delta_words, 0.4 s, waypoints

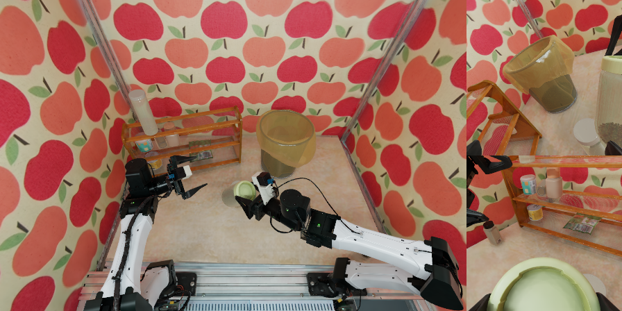R 45 600 355, -73 23 64, 68 11 73, 78. L -118 558 407, 87 9 48, 37 51 -77, 95. Camera 883, 0 76 65, 100 0 0

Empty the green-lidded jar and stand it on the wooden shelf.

R right 2 up 36 tipaway 4 cw 1 tipleft 7 close 15 L right 34 down 24 near 27 tipnear 2 cw 8 tipleft 3 open 1
